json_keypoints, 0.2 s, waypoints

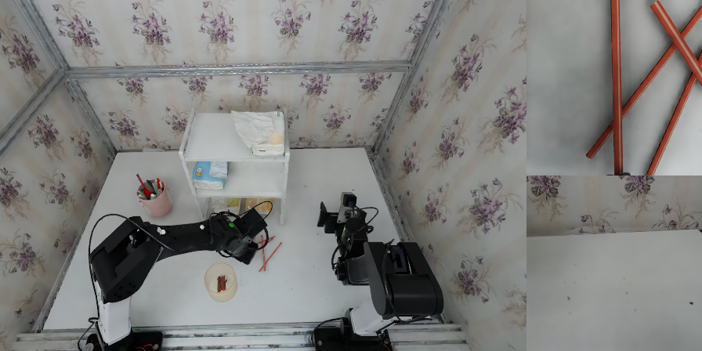R 367 -313 126, 98 -3 -19, -4 -100 -4, 93. L 262 -7 26, 26 -10 -96, -51 -86 -4, 3. Camera -128 -65 875, 64 -1 -77, -2 -100 0
{"right": {"points": [249.4, -309.5, 148.7, 369.2, -256.2, 128.3, 365.1, -369.5, 123.6]}, "left": {"points": [230.6, 5.6, 141.0, 255.9, -16.7, 25.3, 267.6, 2.7, 26.3]}}

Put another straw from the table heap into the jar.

{"right": {"points": [249.5, -309.5, 148.8, 369.3, -256.2, 128.5, 365.2, -369.4, 123.8]}, "left": {"points": [234.2, 3.4, 218.3, 236.8, -16.9, 99.6, 245.8, 2.2, 98.4]}}
